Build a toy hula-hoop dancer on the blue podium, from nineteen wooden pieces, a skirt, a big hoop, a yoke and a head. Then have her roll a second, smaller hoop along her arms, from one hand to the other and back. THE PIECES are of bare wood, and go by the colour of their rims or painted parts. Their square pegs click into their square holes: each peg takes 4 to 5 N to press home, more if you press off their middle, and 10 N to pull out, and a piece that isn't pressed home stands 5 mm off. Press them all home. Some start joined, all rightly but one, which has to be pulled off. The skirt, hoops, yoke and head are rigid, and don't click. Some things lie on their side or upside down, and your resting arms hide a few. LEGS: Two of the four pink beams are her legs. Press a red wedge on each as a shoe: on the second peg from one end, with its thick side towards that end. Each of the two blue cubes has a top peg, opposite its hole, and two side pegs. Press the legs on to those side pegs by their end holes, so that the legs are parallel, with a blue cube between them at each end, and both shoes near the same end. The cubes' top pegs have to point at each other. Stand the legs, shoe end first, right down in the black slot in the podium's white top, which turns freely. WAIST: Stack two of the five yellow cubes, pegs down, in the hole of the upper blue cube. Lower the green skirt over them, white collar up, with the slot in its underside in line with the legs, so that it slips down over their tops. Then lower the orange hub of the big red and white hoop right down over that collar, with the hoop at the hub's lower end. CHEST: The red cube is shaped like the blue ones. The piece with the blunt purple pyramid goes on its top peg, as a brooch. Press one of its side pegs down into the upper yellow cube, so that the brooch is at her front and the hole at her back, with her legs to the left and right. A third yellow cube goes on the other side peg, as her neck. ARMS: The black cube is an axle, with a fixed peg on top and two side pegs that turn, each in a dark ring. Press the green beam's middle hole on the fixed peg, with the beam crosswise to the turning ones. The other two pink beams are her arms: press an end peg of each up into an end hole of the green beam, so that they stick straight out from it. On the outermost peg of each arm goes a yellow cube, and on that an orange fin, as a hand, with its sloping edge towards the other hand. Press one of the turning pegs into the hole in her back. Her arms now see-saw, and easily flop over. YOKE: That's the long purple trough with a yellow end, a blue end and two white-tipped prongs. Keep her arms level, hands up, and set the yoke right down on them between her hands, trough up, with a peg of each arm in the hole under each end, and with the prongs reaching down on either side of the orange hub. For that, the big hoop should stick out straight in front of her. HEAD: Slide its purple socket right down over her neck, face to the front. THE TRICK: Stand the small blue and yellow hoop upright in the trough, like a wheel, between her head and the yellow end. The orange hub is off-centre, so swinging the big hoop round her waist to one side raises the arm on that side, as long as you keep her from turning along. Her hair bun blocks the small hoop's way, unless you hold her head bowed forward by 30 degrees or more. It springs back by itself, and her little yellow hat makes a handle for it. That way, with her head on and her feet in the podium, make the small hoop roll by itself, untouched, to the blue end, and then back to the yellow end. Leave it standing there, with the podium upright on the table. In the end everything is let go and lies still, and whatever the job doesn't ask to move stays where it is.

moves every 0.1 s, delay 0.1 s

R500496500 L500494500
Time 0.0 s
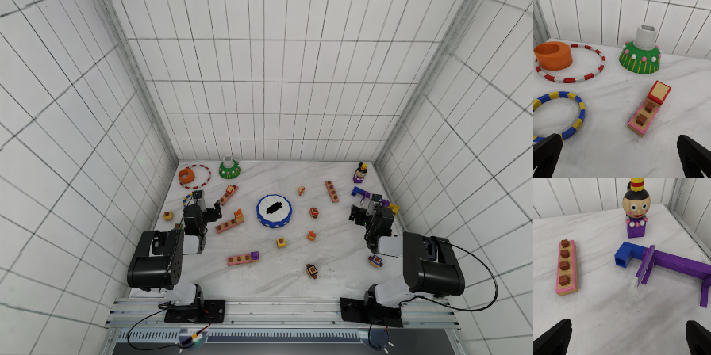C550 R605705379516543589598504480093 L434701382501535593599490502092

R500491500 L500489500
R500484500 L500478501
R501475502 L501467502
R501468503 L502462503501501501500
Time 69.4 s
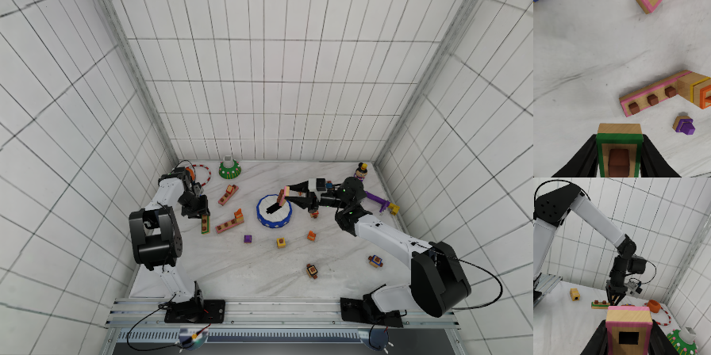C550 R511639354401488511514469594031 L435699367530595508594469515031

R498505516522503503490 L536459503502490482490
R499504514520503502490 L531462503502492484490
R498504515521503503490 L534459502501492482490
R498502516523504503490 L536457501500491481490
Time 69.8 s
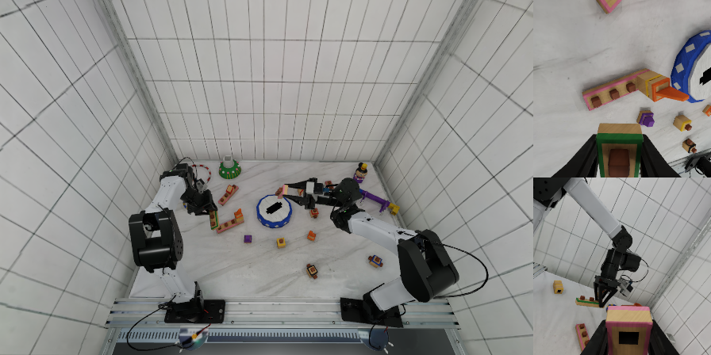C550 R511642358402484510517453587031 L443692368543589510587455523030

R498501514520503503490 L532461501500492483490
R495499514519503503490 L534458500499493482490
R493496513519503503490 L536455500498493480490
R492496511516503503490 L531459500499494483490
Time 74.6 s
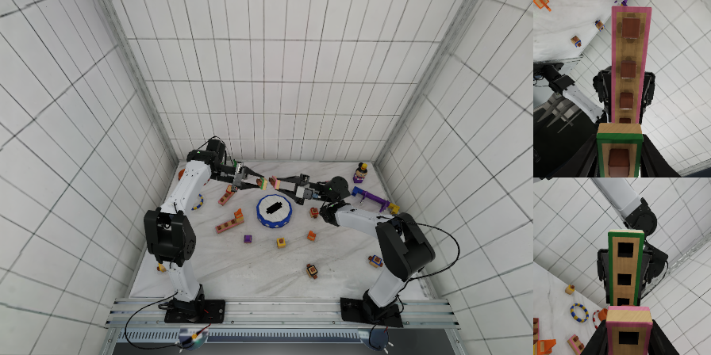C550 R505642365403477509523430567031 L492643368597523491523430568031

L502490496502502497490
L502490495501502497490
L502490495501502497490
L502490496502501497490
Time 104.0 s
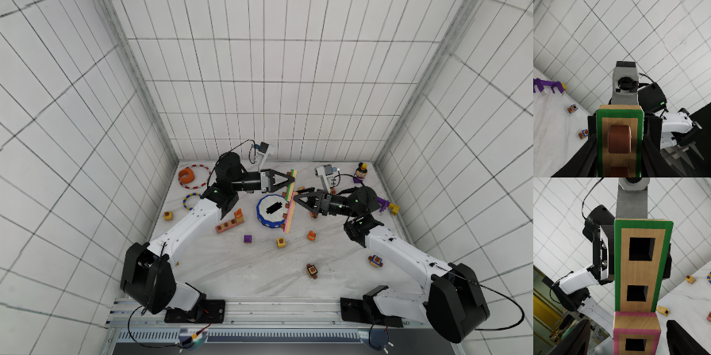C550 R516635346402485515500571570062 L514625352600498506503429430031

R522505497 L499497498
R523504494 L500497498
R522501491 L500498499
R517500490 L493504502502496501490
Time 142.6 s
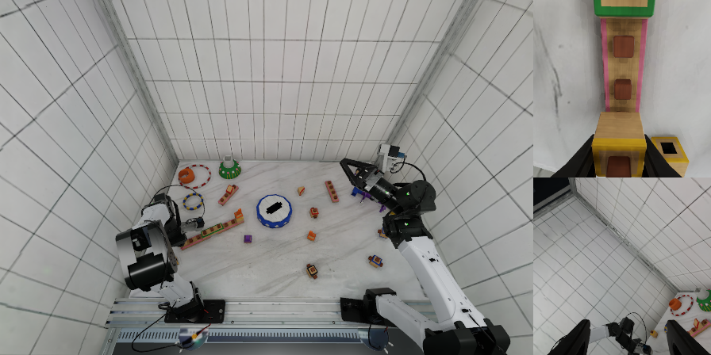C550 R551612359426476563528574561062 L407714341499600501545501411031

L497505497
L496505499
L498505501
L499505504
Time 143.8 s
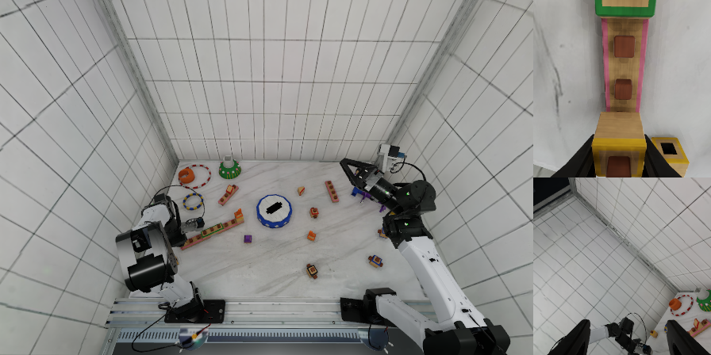C550 R551612359426476563528574561062 L407714341498600502546502411031

L502505498
L501505499
L501505500
L501505499
L501505499
L501505499
L501505499
L501505499
L501505499
L501505499
L501505499
L501505499
L501505499
L501505499
L501505499
L501505499
L501501500
L500497500
L500493500
L499489500
L501488500
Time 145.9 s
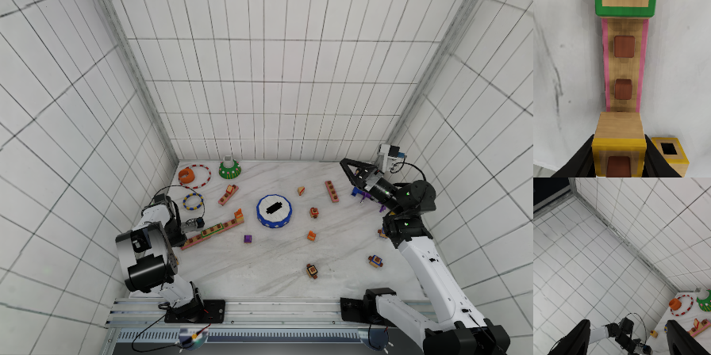C550 R551612359426476563528574561062 L407714341498600501546502411031

L502488500
L502489501
L502488501
L501488502
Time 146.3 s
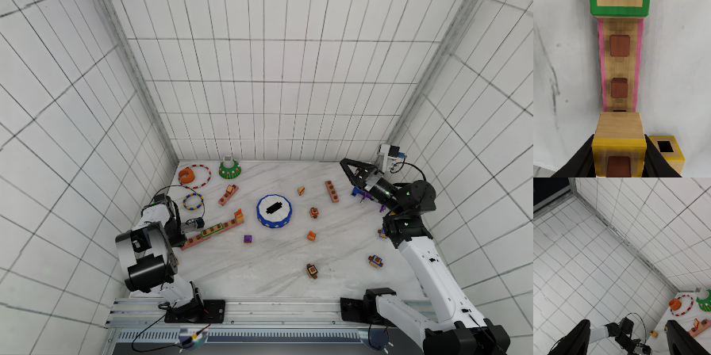C550 R551612359426476563528574561062 L408714341499600500546500411031

L501489502
L501489503
L501489503
L501489503
L500489503
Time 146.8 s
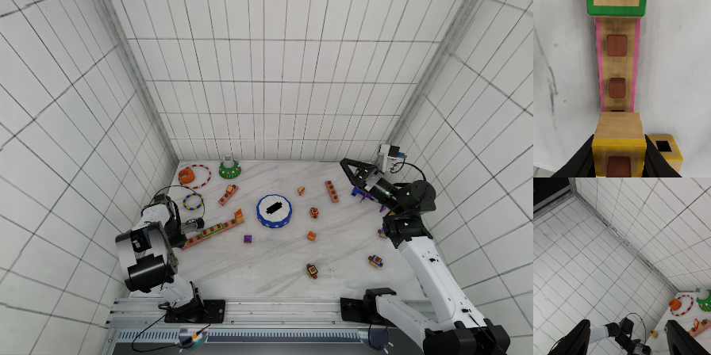C550 R551612359426476563528574561062 L408714340499600499546500411031

L500489503
L500491503
L501493502
L501493502
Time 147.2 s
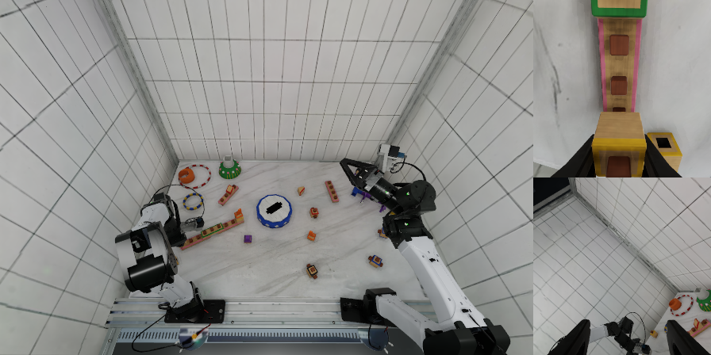C550 R551612359426476563528574561062 L408713341499600499546500411031

L500493502
L500493502
L500493502
L500493502
L500493502
L500494502
L500496502
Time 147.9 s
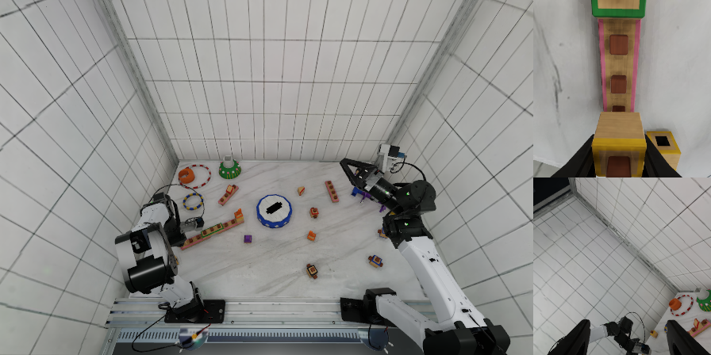C550 R551612359426476563528574561062 L408712341499600500546500411031

L500496502
L500496502
L500497502
L500497501
L500497501
L500497501
L500498501
L500498501
L500498501
L500498501
L500498502
L500498501
L500498501
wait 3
L500501501
L500504501499500500490
L500505500
L499505500
L499506500
L499507500
L500508500
L499508500
L500509500
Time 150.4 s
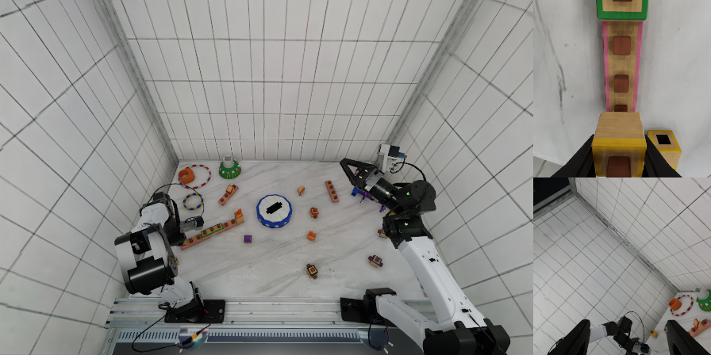C550 R551612359426476563528574561062 L408711341499600501546501411031

L500509499
L500509499
L500509498
L500509498
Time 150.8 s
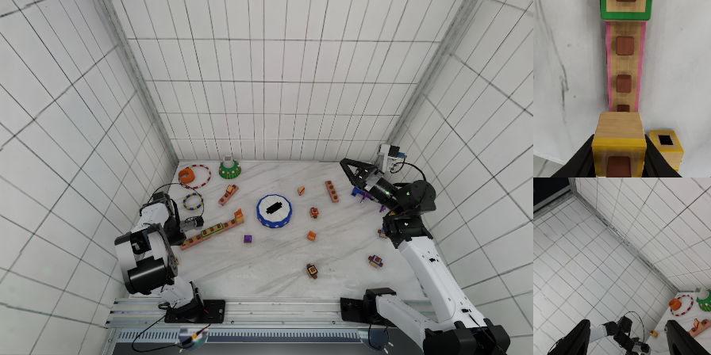C550 R551612359426476563528574561062 L408711342499600502546502411031

L500509498
L500509498
L500509498
L500509497
L501508497
L501506497
L501505496
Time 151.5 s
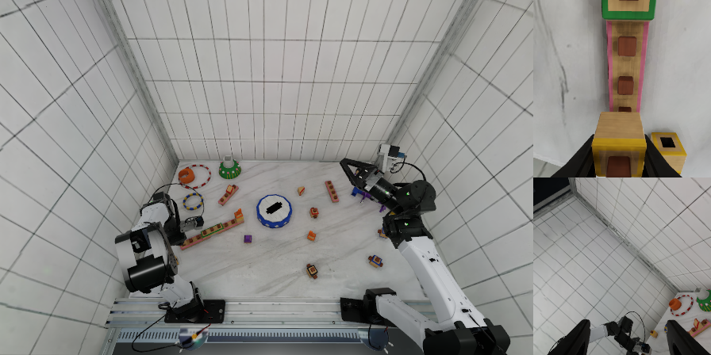C550 R551612359426476563528574561062 L407712342499600502546502411031

L501505496
L501505496
L501506496
L501505496
L501505496
L501505496
L501506496
L501505496
L501505496
L501504496
L501504496
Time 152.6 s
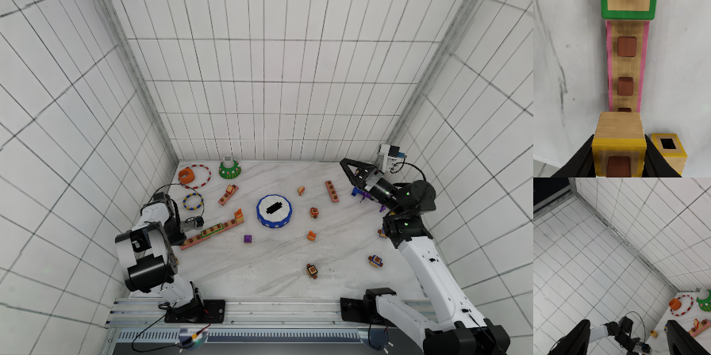C550 R551612359426476563528574561062 L407713342499600501546502411031

L501503497
L501501497
L501501497
L501500497499500500490
L501500497
L501501497
L501501497
L501501497
L501502497
L501502497
L501503497
L501503498
L501503498
L501502498
L501502498
L501502498
L500502499
L500502499
L500502499
L500502499
L500502499
L501502499
L500502499
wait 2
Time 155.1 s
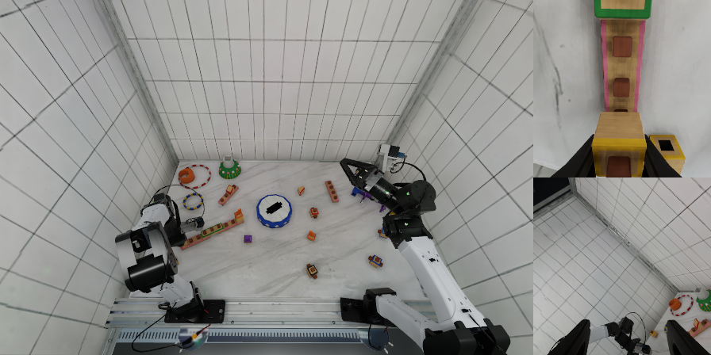C550 R551612359426476563528574561062 L408713341499600501546501411031

hold
L500502499
L500503498
L500503498
L500503499
L499503500
L499503500
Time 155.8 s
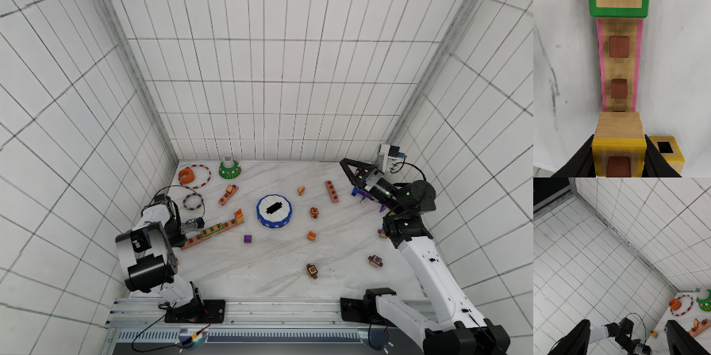C550 R551612359426476563528574561062 L408714341499600500546501411031

L499504499
L499505499
L500505500
L500504501
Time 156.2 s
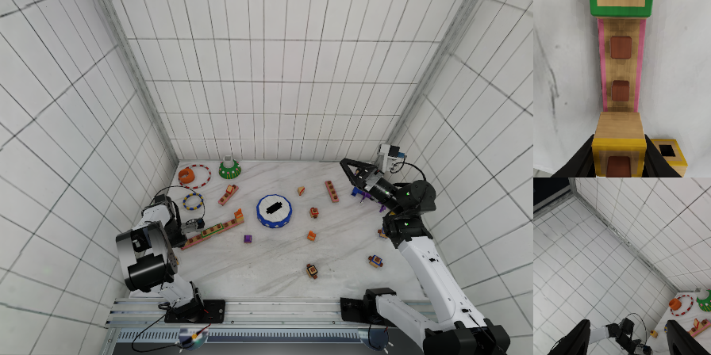C550 R551612359426476563528574561062 L408715341499600501546501411031

L500502501
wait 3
L502509496498500500490
L503517492497500498490
L505520487495500497490
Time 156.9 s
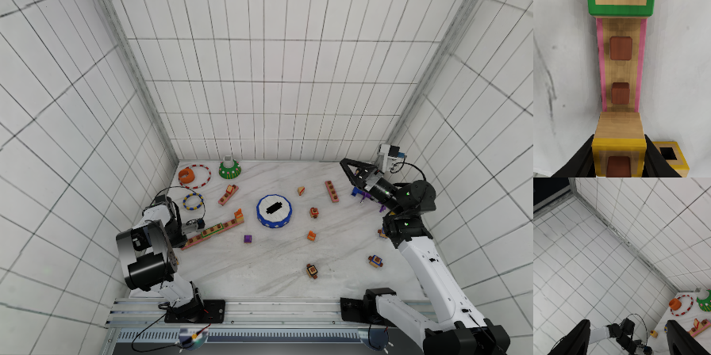C550 R551612359426476563528574561062 L408716341499600500546501411031

L507521484493500496490
L507519484493500496490
L507519484493500496490
L507519484493500496490
L507519484493500496490
L507519484493500496490
L507519484493500496490
L503505492497500498490
L500491500501500500490
L500491500
L500492500
L500495500
L500498500
L500501500
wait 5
L500500500501500500533
L501500501501500500533
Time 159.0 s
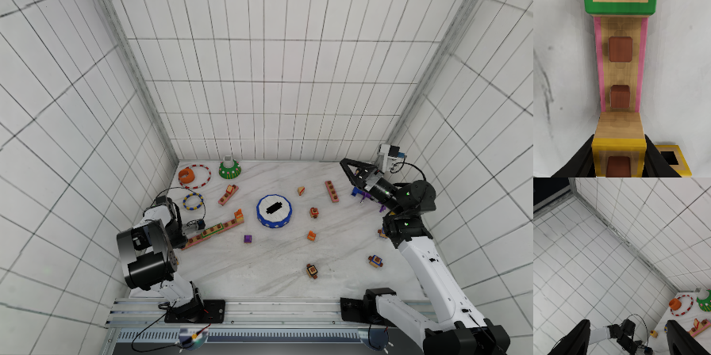C550 R551612359426476563528574561062 L408717341499600500545501411032

L501495501501500499529
L500486502
L500477502
L501468503
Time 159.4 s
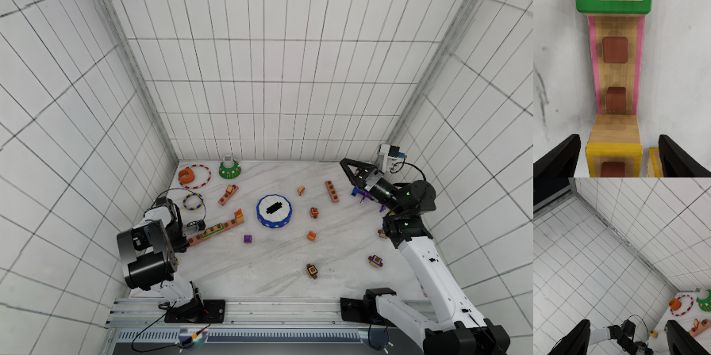C550 R551612359426476563528574561062 L408718340499600500545500411062

L504461505502500501500
L509459504502499502500
L520465502502498503493
L527470501502496504493
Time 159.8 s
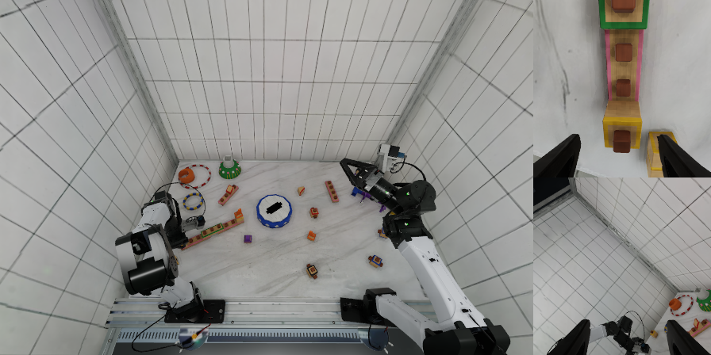C550 R551612359426476563528574561062 L410710342498600502544503410061

L533477502503493505500
L535481503504491506500
L536485503506489507500
L535489501506488507500
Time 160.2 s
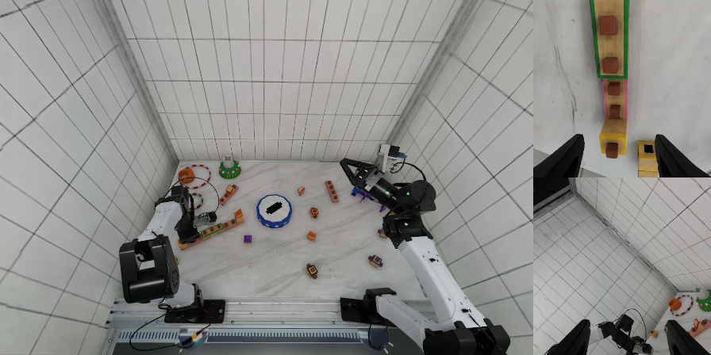C550 R551612359426476563528574561062 L422704344495600507544508411056

L534491501507487506500
L533491505509486505500
L534491507511486504500
L535491508513486504500
